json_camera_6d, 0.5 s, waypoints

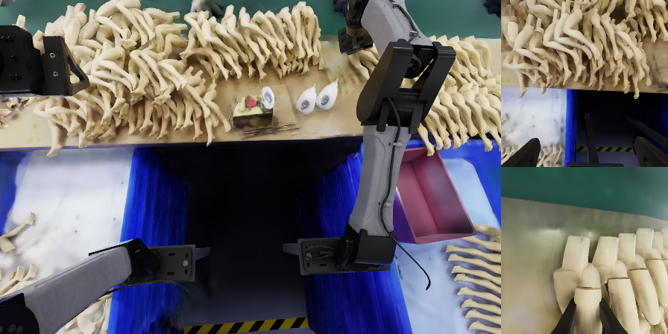R 338 -375 689, 44 -11 89, 88 -13 -45, 20. L -292 -123 318, -5 -13 99, 100 -7 4, 92. Camera 571, 2 -32 -95
{"right": {"position": [0.338, -0.375, 0.689], "rotation": [-0.161, -0.986, -0.039, 0.883, -0.127, -0.452], "gripper": 0.020}, "left": {"position": [-0.292, -0.123, 0.318], "rotation": [-0.059, -0.989, -0.135, 0.997, -0.065, 0.044], "gripper": 0.092}}

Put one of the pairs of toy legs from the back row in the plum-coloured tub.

{"right": {"position": [0.328, -0.346, 0.619], "rotation": [-0.167, -0.986, 0.021, 0.910, -0.162, -0.382], "gripper": 0.008}, "left": {"position": [-0.292, -0.123, 0.318], "rotation": [-0.059, -0.989, -0.135, 0.997, -0.065, 0.044], "gripper": 0.092}}
